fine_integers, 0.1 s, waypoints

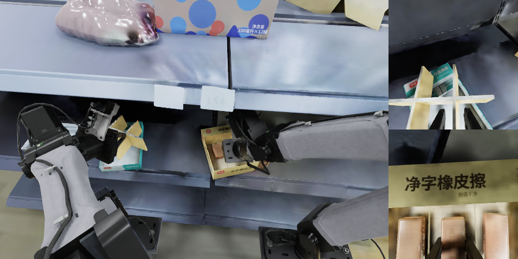R 258 -63 24, 53 14 -84, 27 -96 0, 25. L 213 266 115, 79 -27 -55, -34 -94 -4, 24. Camera -125 41 574, 64 3 -77, 8 -100 2
25764,-6317,2380,-29151,-3981,-8644,2534,21317,26578,11455,26109,-4908,14190,2375

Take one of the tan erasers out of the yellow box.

25843,-7314,7380,-27253,-3694,-12118,1516,21285,26549,11456,26276,-4983,14153,2328
